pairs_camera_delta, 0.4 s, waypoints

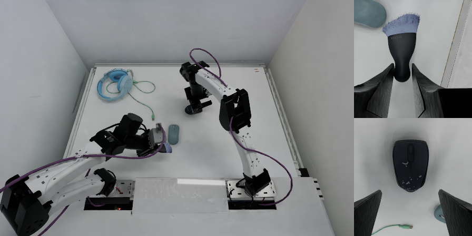R 82 -72 949, 19 44 88, 27 84 -47, 88. L -98 132 774, 69 21 69, 20 86 -46, 25. Camera 856, 0 -49 -87

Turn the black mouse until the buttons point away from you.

R: position x=+11 y=+22 z=+31 rotation rx=+0.2 ry=+5.3 rz=-1.9 grip=+1 | L: position x=+0 y=+0 z=+0 grip=-25
